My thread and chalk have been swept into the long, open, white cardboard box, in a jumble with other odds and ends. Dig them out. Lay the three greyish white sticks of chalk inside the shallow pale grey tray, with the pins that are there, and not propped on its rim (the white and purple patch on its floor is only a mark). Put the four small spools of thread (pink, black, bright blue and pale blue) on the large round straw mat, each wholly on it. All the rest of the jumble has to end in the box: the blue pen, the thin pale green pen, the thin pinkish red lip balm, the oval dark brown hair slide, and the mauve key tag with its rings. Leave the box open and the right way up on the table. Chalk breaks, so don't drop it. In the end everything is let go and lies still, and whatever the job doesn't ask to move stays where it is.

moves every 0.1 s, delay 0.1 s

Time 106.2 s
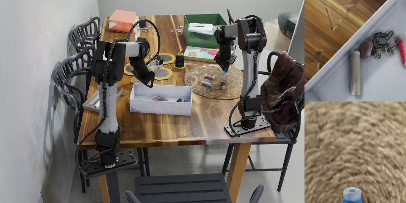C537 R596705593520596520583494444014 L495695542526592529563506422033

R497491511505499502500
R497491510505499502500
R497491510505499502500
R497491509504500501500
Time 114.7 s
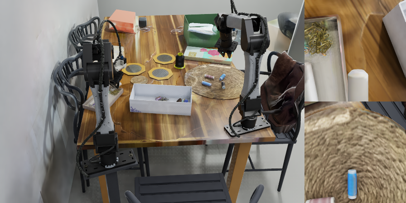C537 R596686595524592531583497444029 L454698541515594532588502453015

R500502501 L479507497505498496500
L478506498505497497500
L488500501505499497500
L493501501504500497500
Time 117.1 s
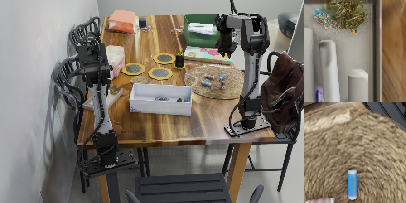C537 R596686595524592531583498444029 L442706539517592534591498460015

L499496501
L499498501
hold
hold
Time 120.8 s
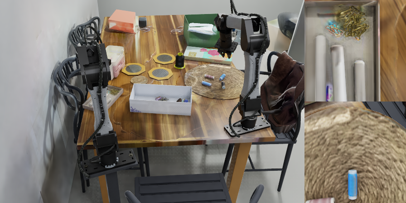C537 R596687595523592531583498444029 L441694540517589543592501461024

L505474498505502496500
L505484499504502497500
L504485501504501498500
L503484502505501498500
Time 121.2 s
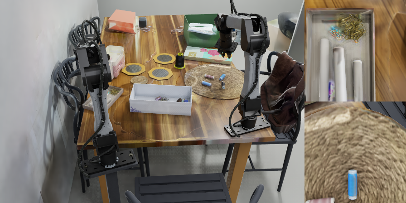C537 R596687595523592531583498444029 L442692539519588543592499460024

L502485502504501498500
L502485502504501499500
L501487503504500500500
L500492502
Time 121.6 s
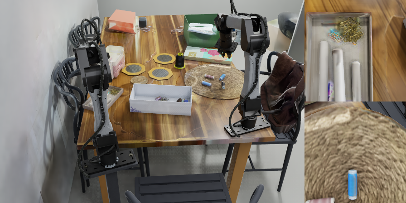C537 R596687595523592531583498444029 L442688539521587546592499460024

L500497501
hold
hold
L499501501
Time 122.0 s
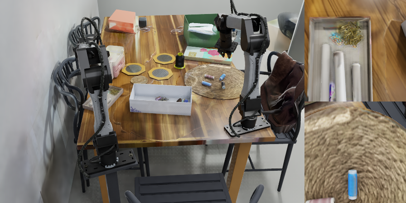C537 R596687595523592531583498444029 L442687539521586547591500460024

hold
hold
hold
hold
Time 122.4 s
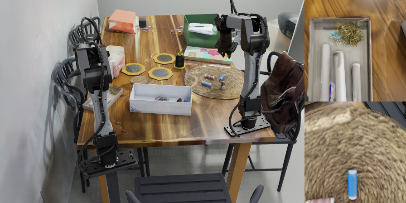C537 R596687595523592531583498444029 L442687539521586547591500460024

hold
hold
hold
hold
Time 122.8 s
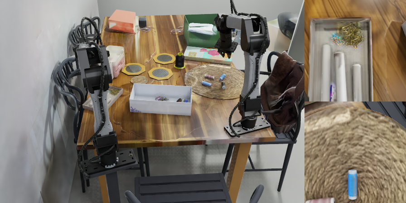C537 R596687595523592531583498444029 L442687540521586547591500460024

hold
hold
hold
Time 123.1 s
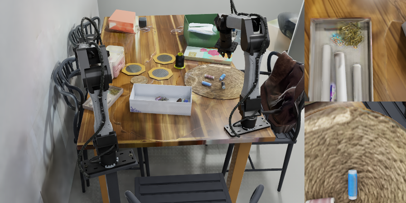C537 R596687595523592531583498444029 L442687540521586547591500460024

hold
hold
hold
hold
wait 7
done
